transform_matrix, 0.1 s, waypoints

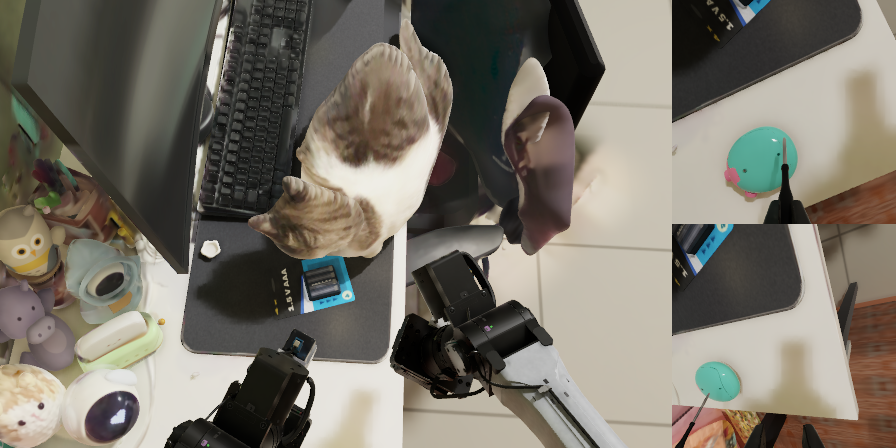R 255 -98 133, 17 35 -92, -47 -79 -38, 22. L 225 70 132, 40 -20 -90, -58 -81 -8, 7. Camera -2 30 1101, 43 -7 -90, -15 -99 0
right matrix: 0.866 -0.470 0.168 0.255 -0.499 -0.794 0.346 -0.098 -0.029 -0.384 -0.923 0.133; gripper: 0.022
left matrix: 0.708 -0.584 0.397 0.225 -0.556 -0.808 -0.195 0.070 0.435 -0.083 -0.897 0.132; gripper: 0.007

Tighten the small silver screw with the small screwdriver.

right matrix: 0.867 -0.473 0.160 0.255 -0.498 -0.797 0.343 -0.098 -0.035 -0.377 -0.926 0.133
left matrix: 0.615 -0.448 0.648 0.234 -0.378 -0.890 -0.256 0.044 0.692 -0.087 -0.717 0.127; gripper: 0.000
